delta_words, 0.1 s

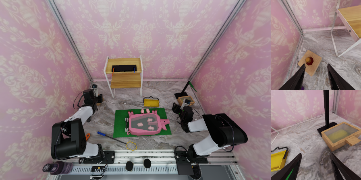R 378 724 420, 13 38 92, 94 24 -23, 75. L -326 652 475, -14 55 83, 99 15 7, 57. Camera 797, 0 77 63, 100 0 0

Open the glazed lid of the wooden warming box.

R right 25 up 4 tipaway 5 cw 12 tipleft 9 close 9 L left 9 down 10 away 8 tipnear 12 cw 9 tipright 2 close 13
